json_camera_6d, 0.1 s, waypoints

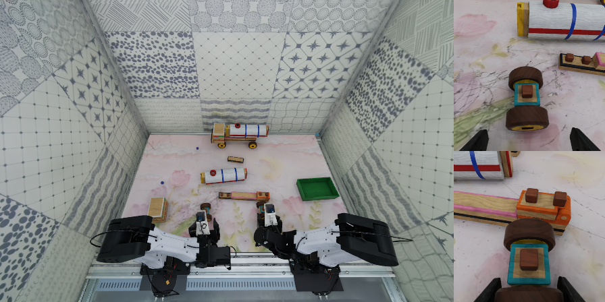R 176 301 862, -12 -36 93, 99 -10 9, 51. L -94 315 810, -4 -37 93, 99 -11 0, 75. Camera 894, 0 -63 -78
{"right": {"position": [0.176, 0.301, 0.862], "rotation": [-0.061, -0.929, -0.364, 0.991, -0.099, 0.087], "gripper": 0.051}, "left": {"position": [-0.094, 0.315, 0.810], "rotation": [-0.102, -0.923, -0.372, 0.994, -0.111, 0.003], "gripper": 0.075}}

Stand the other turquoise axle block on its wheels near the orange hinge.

{"right": {"position": [0.176, 0.305, 0.865], "rotation": [-0.070, -0.932, -0.357, 0.991, -0.107, 0.085], "gripper": 0.010}, "left": {"position": [-0.094, 0.315, 0.810], "rotation": [-0.101, -0.923, -0.371, 0.994, -0.109, 0.002], "gripper": 0.075}}
